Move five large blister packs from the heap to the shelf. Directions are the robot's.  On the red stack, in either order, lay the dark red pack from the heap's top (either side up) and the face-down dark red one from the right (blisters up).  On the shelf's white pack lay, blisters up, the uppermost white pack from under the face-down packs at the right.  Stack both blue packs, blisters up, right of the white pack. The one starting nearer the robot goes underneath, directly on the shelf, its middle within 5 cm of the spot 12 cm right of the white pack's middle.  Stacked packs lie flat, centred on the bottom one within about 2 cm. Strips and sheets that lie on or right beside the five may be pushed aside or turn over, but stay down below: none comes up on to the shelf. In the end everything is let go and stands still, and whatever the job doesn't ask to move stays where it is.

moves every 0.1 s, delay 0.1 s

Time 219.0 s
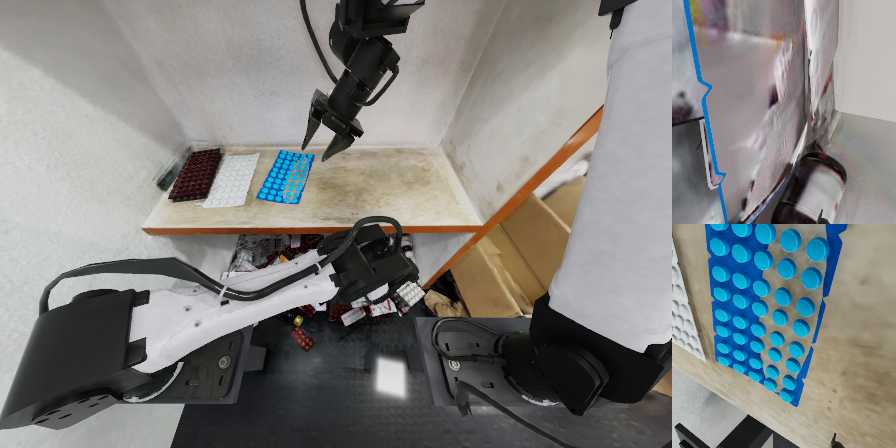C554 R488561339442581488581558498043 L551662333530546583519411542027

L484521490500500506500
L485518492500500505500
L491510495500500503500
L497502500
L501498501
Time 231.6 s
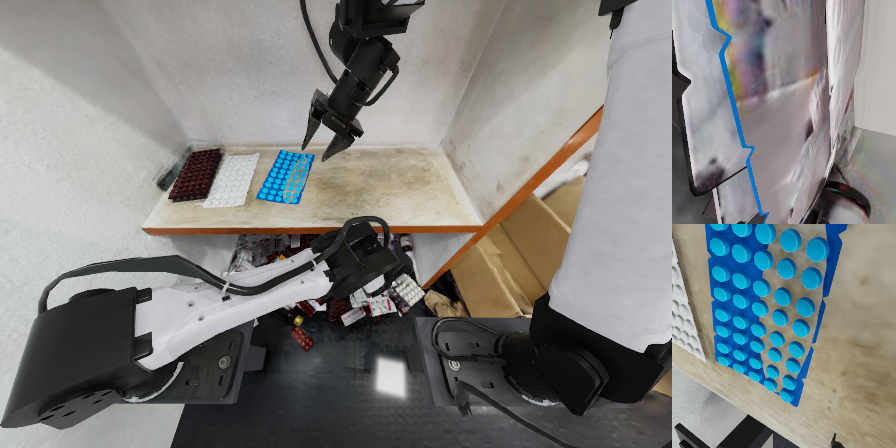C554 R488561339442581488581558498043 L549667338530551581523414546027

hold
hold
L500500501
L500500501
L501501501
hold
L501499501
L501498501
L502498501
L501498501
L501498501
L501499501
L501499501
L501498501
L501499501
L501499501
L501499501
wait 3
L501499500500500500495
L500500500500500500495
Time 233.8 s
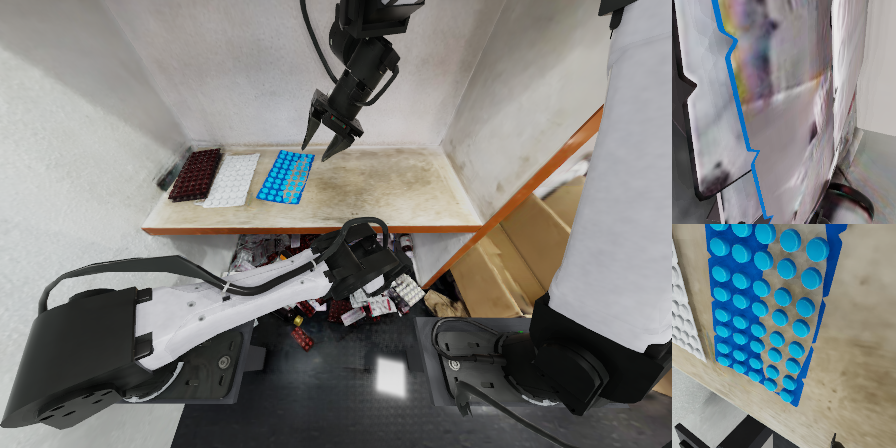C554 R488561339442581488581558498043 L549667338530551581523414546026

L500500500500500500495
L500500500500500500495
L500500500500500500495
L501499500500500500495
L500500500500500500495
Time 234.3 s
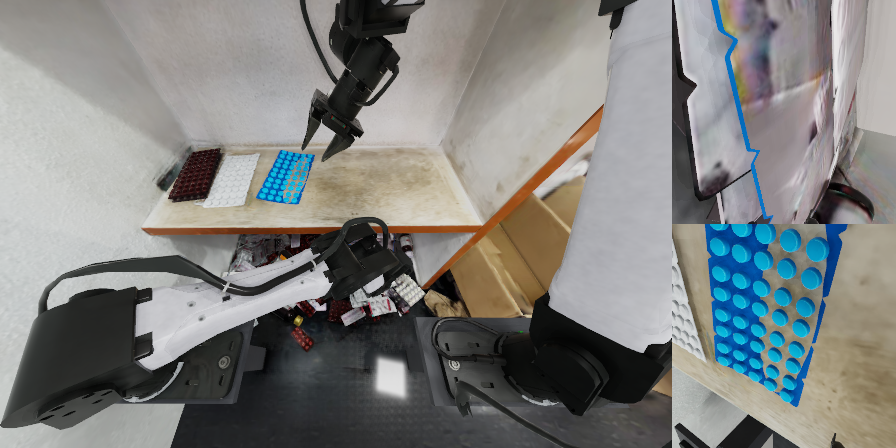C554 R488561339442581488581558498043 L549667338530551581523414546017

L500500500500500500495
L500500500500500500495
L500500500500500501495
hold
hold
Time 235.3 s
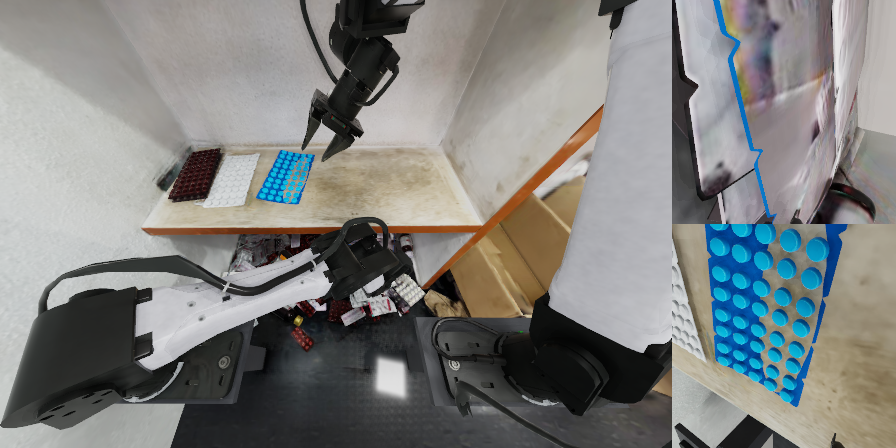C554 R488561339442581488581558498043 L549667338530551580523414546005

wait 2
L500497497
L499496494
L497496490500501500500
L498494489
L503489490501502498500
L507487490502503497500
L509487489502503497500
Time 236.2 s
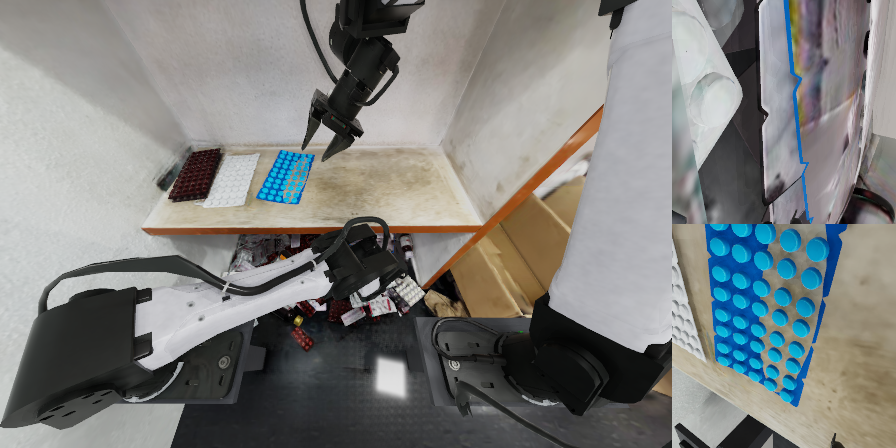C554 R488561339442581488581558498043 L544670335530552580525415546005

L510487489501503498500
L510488490501503498500
L510488491501503498500
L509489490502503498500
L509489490501503498500
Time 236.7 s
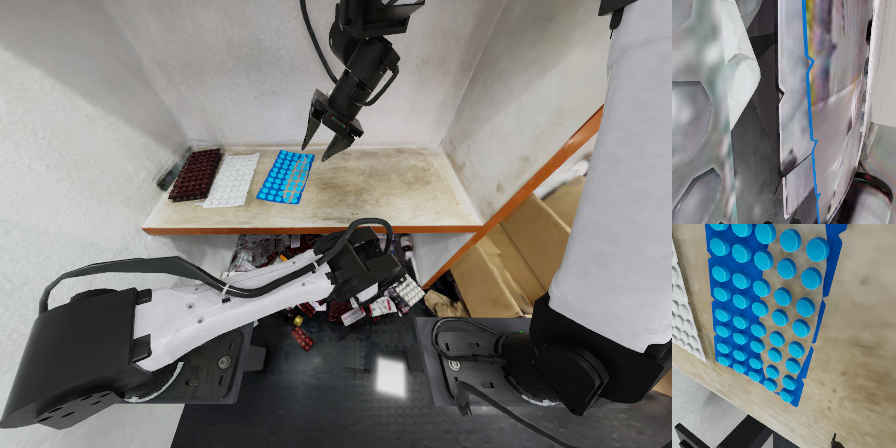C554 R488561339442581488581558498043 L544669332532551580525414545005

L509490492501503499500
L508490495
L509490497
L509490497
L509490497
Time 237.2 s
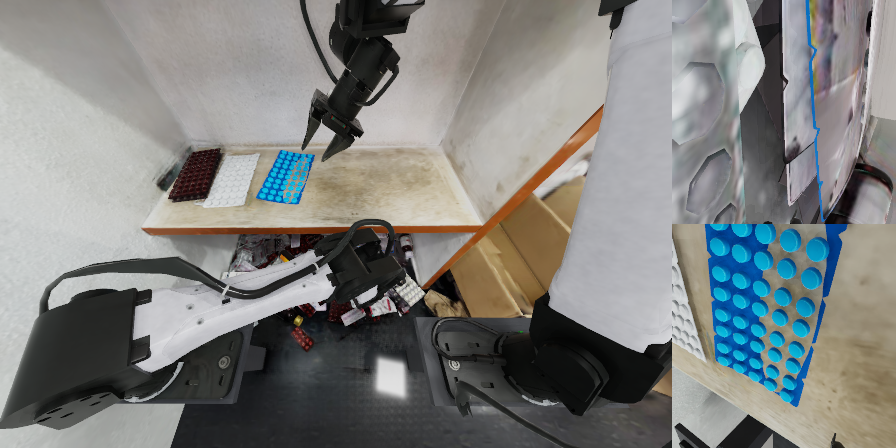C554 R488561339442581488581558498043 L544669330533551580526414544005

L509491498
L509491500
L506493501
L503496501
hold
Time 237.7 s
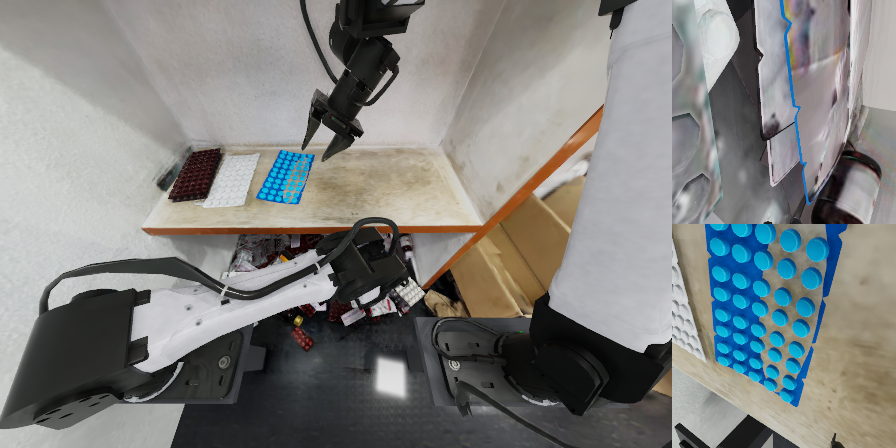C554 R488561339442581488581558498043 L546667330535550580525413543005

L499502499
hold
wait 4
L503500501500499500523
L505499503500498500523
L509497505500497500511
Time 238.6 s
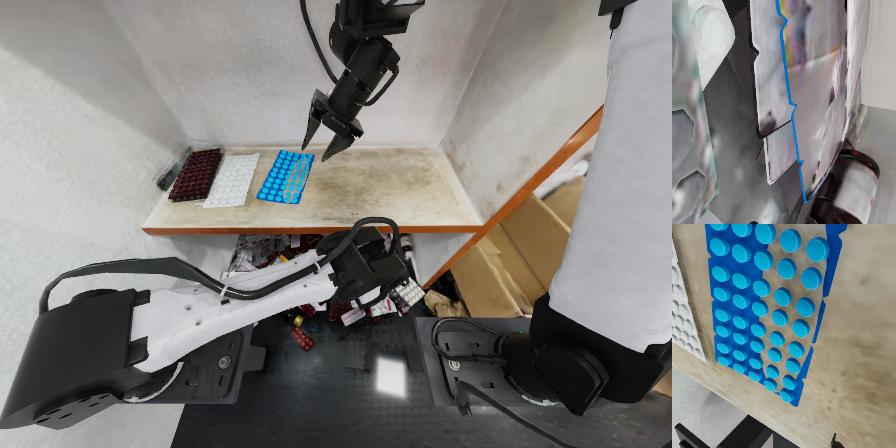C554 R488561339442581488581558498043 L547667330534550579526414543022

L512495508501496499500
L511496509502496499500
L510498509502495498500
L505504508501495499500
L499510505501495500500
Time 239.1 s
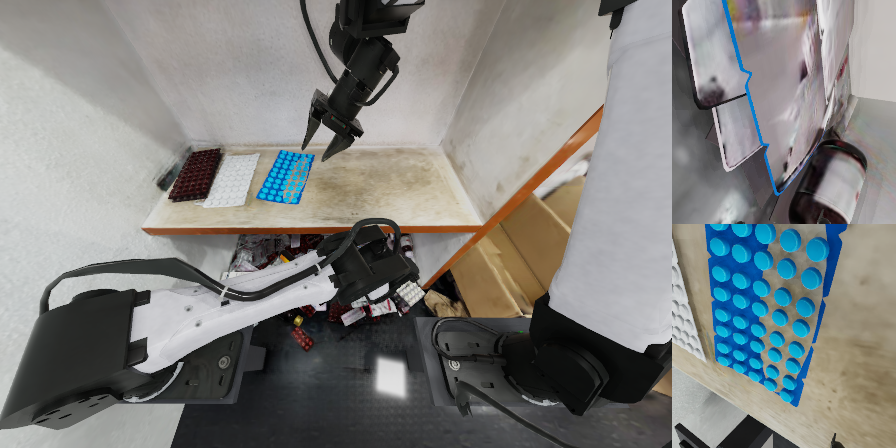C554 R488561339442581488581558498043 L554664332534549580525413543027

L492516502500495501500
L487522499499495502500
L487524499499495502500
L489521500499496502500
L488518499500496501500
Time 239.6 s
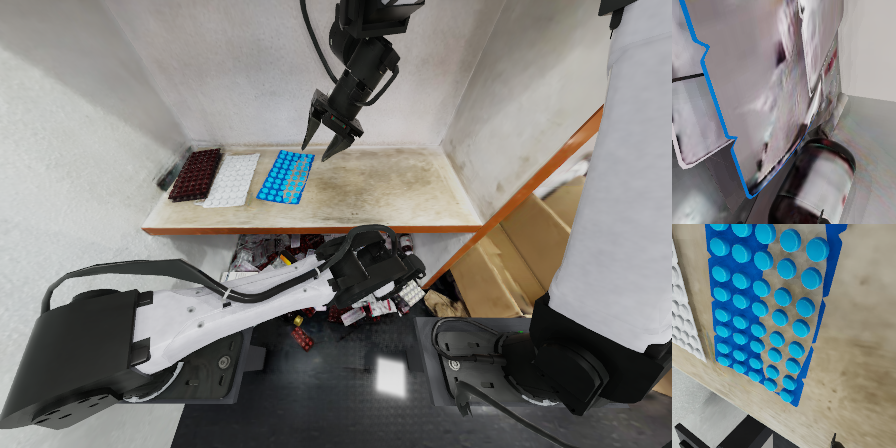C554 R488561339442581488581558498043 L557664335533548581523413543027

L487516498500496501500
L485516497499497502500
L485517496499497502500
L485517496499497502500
L485517496499497502500
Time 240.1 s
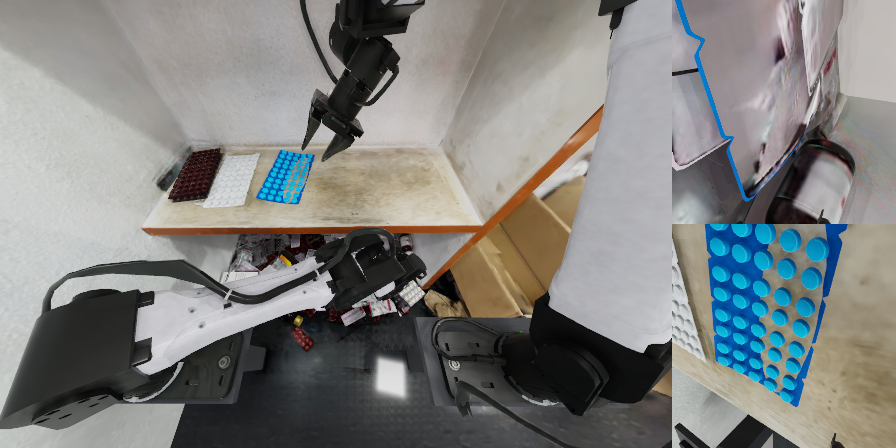C554 R488561339442581488581558498043 L558664335532548582522412542027

L486514497499498502500
L491508498
L497502500
L499500501
hold
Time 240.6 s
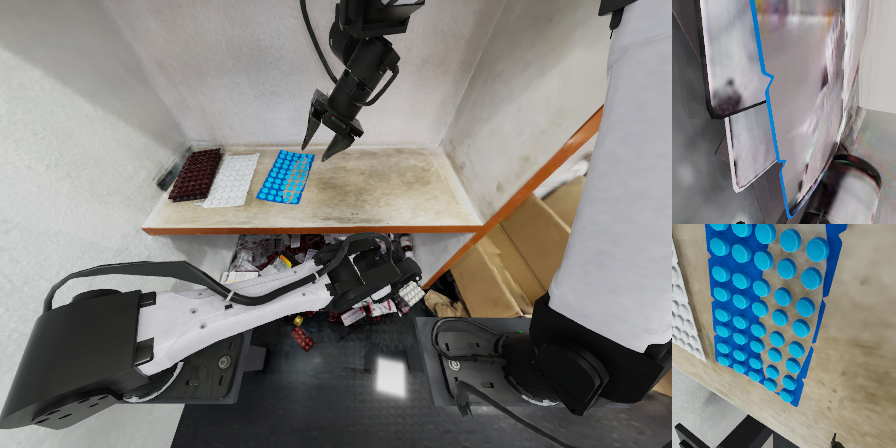C554 R488561339442581488581558498043 L554668334530549582523413544027

L500501501
L500501502500499500500
L500502503
L500502503
L500502503501499500500
L500503503
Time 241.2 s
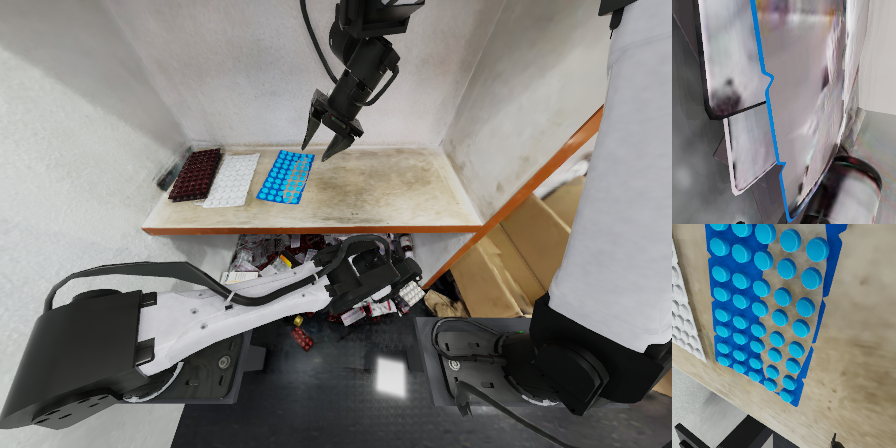C554 R488561339442581488581558498043 L554668335529548582522413543027

L499503502
L498503501
L498503502
L498503504498500501500
L499503505
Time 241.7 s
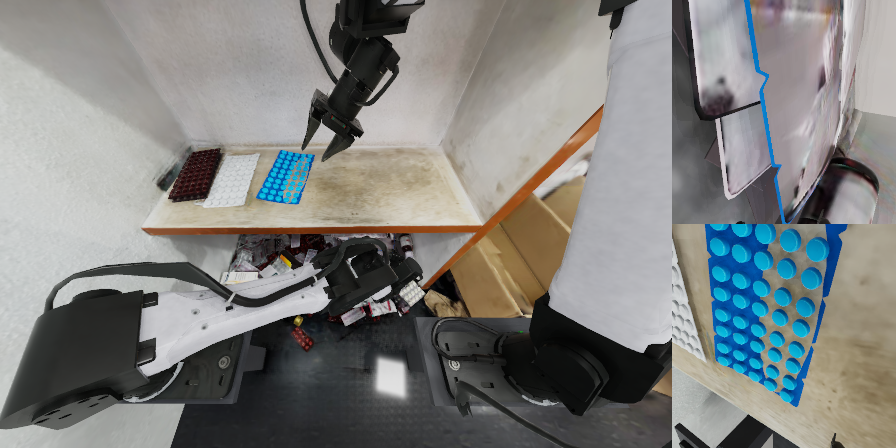C554 R488561339442581488581558498043 L555668335529547583521412543027

L500503505497502501500
L500503506497503501500
L500504507497503501500
L501504509496504501500
L501504509496504502500
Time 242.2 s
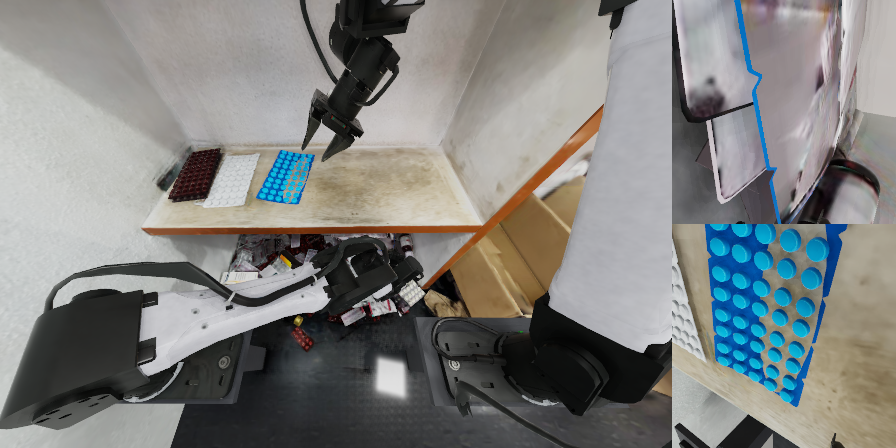C554 R488561339442581488581558498043 L555668336529549582522413544027

L501504508497504502500
L501504507497505502500
L500504507497505502500
L500504508497505502500
L499504508497505502500
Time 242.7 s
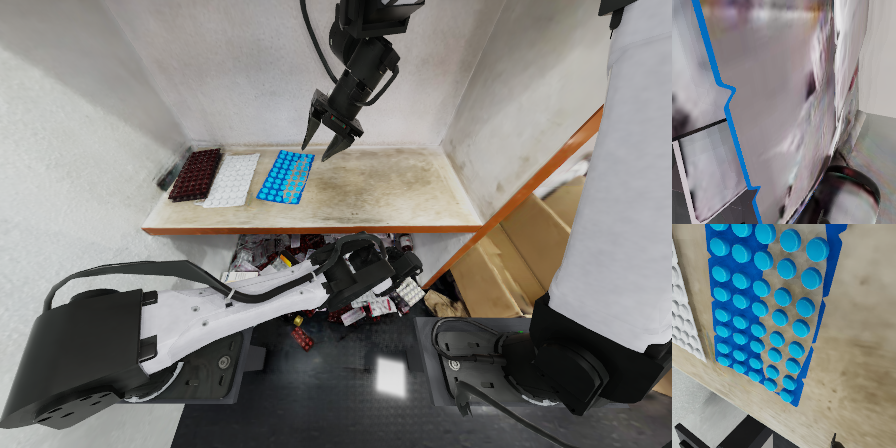C554 R488561339442581488581558498043 L556668338531551581523414545027

L500503508497505502500
L499504506497504502500
L499504505498504502500
L499504504498503502500
L498504503498503502500
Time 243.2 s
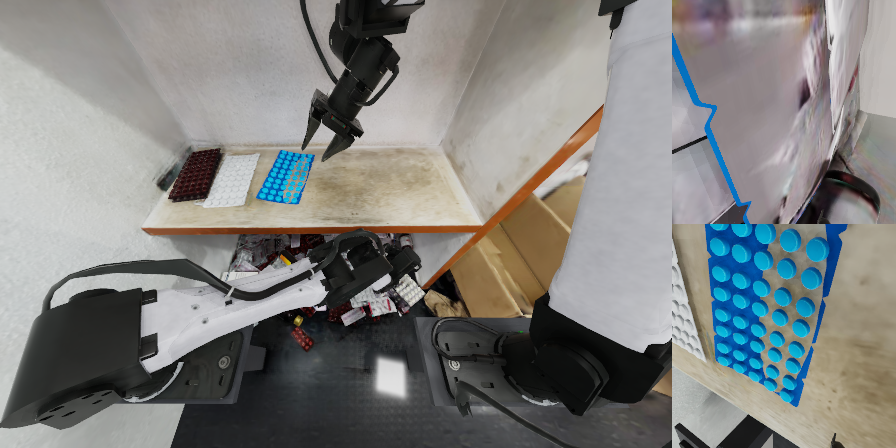C554 R488561339442581488581558498043 L557668340532552579524415546027

L498504503498502501500
L498504502498502501500
L498503502
L497503501
L497503500
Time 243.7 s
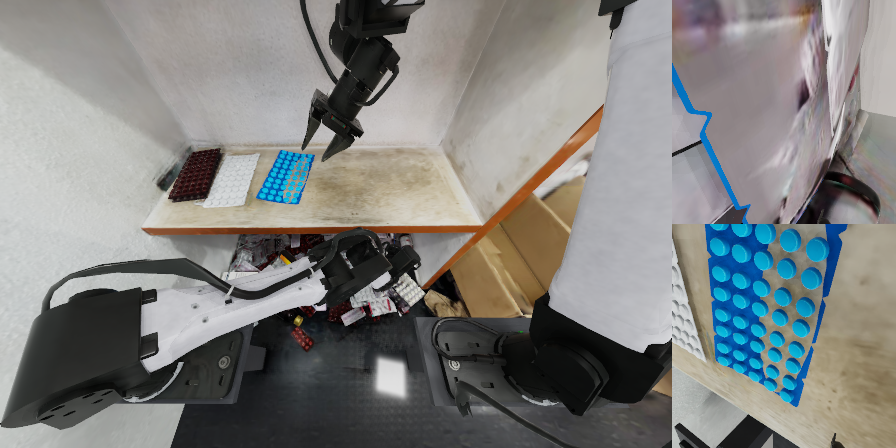C554 R488561339442581488581558498043 L557668341533553578525415546027

L497503500
L497503499
L497503500
L497503500
L497503500
L497502500
L497502500
L497502499
L497503499500500501495
L497503499500500501495
L497502499500500501494
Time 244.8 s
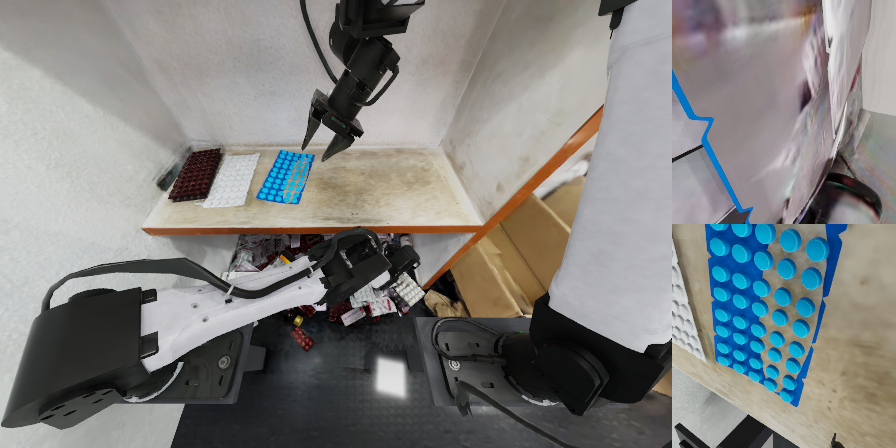C554 R488561339442581488581558498043 L557669341534553577526415547024

L498501498500500501494
L499501498500499501494
L500500499501499500494
L501498500501499500494
L501498500501499500494
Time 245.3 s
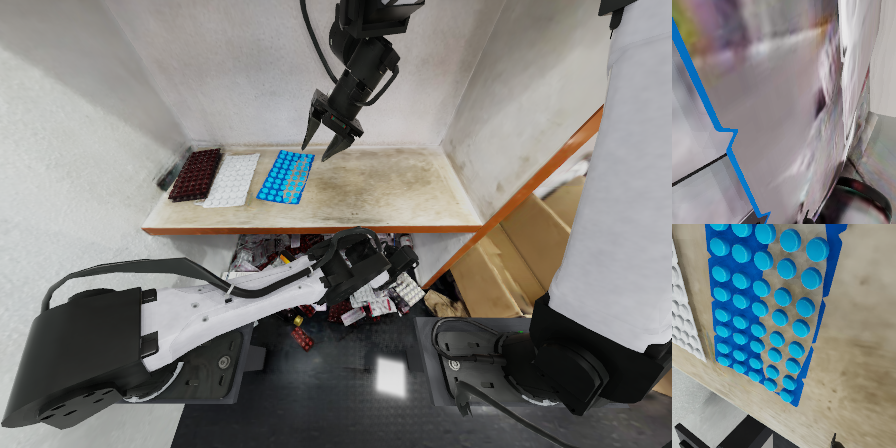C554 R488561339442581488581558498043 L556670341534554577527416547015

L501498500501499500495
L501498500501499500495
L501498500501500500507
L502499500
L502499500
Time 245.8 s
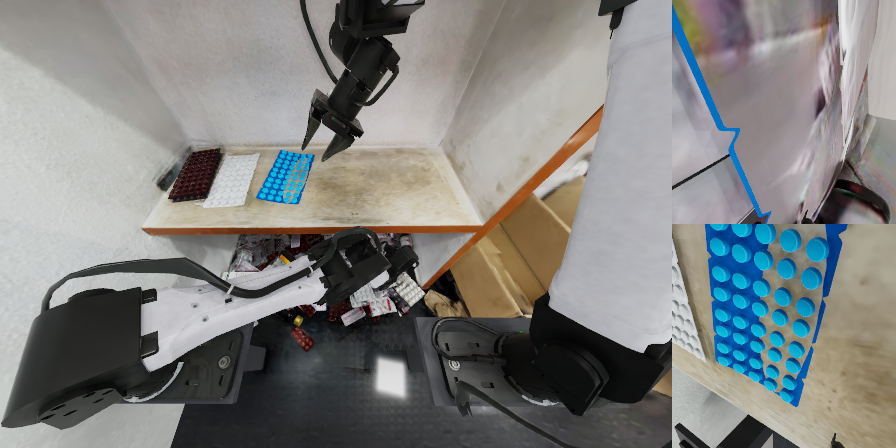C554 R488561339442581488581558498043 L556669341533554578527416547014

L502499500
L501499501
hold
L501494499501500498500
L501488497503500497500
L499485495505501496500
L502479495507501496500
L505476493508502495500
